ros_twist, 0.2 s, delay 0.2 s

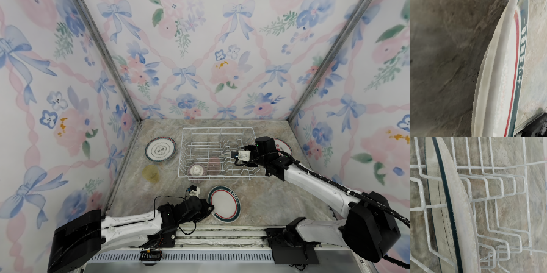R 355 -123 154, 65 35 -67, 74 -11 66, 42. L 112 43 53, 30 -72 -62, 23 -58 78, 5. Camera -49 75 796, 62 0 -78, 0 -100 0

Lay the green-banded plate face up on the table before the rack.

right_twist: {linear: {x: 0.002, y: 0.000, z: 0.000}, angular: {x: 0.00, y: 0.00, z: 0.00}}
right_gripper: {position: 0.042}
left_twist: {linear: {x: 0.005, y: -0.001, z: 0.001}, angular: {x: 0.00, y: 0.00, z: 0.00}}
left_gripper: {position: 0.000}
